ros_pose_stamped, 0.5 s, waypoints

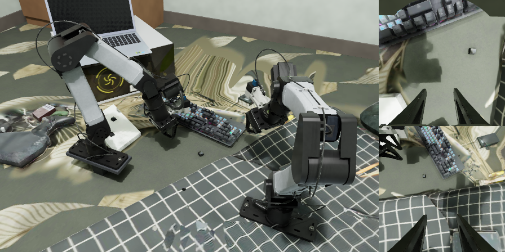R 203 -165 207, 33 42 -84, 79 -62 0, 55. L 197 140 80, 23 -17 -96, -50 -86 3, 52. Camera -584 -310 822, 71 33 -62, 42 -91 0
right_pose: {position: {x: 0.2034, y: -0.1655, z: 0.2066}, orientation: {x: -0.864, y: -0.419, z: -0.250, w: 0.124}}
right_gripper: {position: 0.0554}
left_pose: {position: {x: 0.1967, y: 0.1396, z: 0.0801}, orientation: {x: 0.956, y: -0.256, z: 0.136, w: 0.052}}
left_gripper: {position: 0.0518}

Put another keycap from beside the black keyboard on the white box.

right_pose: {position: {x: 0.2034, y: -0.1654, z: 0.2063}, orientation: {x: -0.864, y: -0.419, z: -0.250, w: 0.124}}
right_gripper: {position: 0.0560}
left_pose: {position: {x: 0.2043, y: 0.0625, z: 0.0786}, orientation: {x: 0.954, y: -0.250, z: 0.161, w: 0.044}}
left_gripper: {position: 0.0591}
